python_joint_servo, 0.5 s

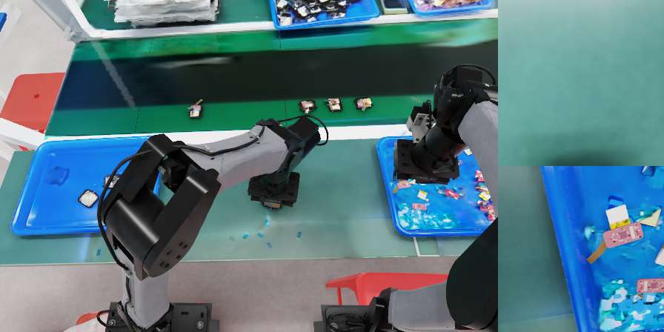R joints -16 90 69 -66 1 -7, 274 -290 112, 5 -1 -100, -14 -99 0, 42. L joints -42 114 76 -53 1 -33, 264 -18 16, -1 1 -100, -17 -99 -1, 44. Camera -3 0 702, 46 5 -89, 2 -100 -5
right.servo_j([-0.272, 1.567, 1.209, -1.148, 0.013, -0.128])
right.gripper.move(0.042)
left.servo_j([-0.737, 1.989, 1.329, -0.921, 0.010, -0.568])
left.gripper.move(0.044)

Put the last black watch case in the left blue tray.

left.servo_j([-0.969, 1.639, 1.174, -0.957, -0.351, -1.156])
left.gripper.move(0.039)
